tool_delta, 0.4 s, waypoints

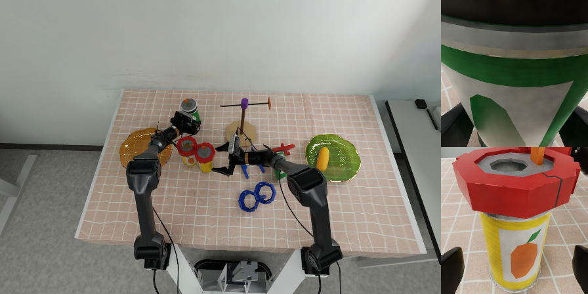R -29 949 469, -92 36 14, 15 -2 99, 92. L -146 959 683, 52 45 73, 83 -6 -55, 67. Camera 1034, -1 87 49, 100 1 0

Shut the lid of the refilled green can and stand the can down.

R500499501501502501501 L466494528503497506459
